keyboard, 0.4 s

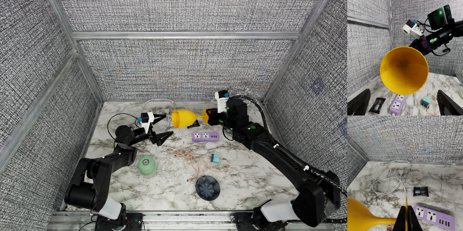R 160 606 527, -44 43 79, 89 30 33, 4. L -33 611 455, 93 -15 34, 34 0 -94, 93. Camera 893, 0 77 64, 100 0 0

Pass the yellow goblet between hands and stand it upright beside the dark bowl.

R> x4 L> d26 f5 w7
